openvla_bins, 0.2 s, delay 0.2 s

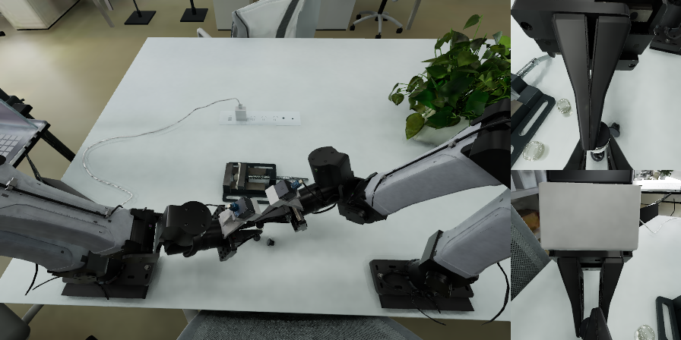R 10 112 488, -91 40 7, -31 -79 53, 0. L 0 136 507, 84 4 54, 31 78 -54, 20. Camera 563, -1 -56 -83

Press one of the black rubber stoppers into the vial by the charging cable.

136 124 121 126 128 124 0 128 128 128 128 128 128 21
